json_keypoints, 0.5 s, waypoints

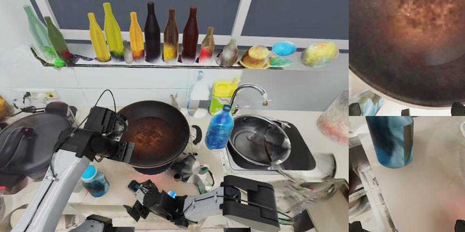R 138 186 234, 40 78 -47, 88 -47 -3, 91. L 238 225 412, 43 -12 -89, -24 -97 2, 90. Camera -102 48 988, 66 -2 -75, 0 -100 3
{"right": {"points": [89.1, 92.1, 290.9, 88.5, 212.3, 235.7, 186.6, 159.9, 232.8]}, "left": {"points": [186.4, 240.1, 519.4, 224.8, 171.9, 413.2, 251.0, 278.5, 410.9]}}

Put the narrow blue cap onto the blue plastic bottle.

{"right": {"points": [77.8, 49.1, 345.9, 86.9, 160.4, 274.5, 177.1, 93.9, 270.5]}, "left": {"points": [188.0, 182.1, 515.3, 249.0, 109.9, 422.5, 268.8, 220.2, 417.5]}}
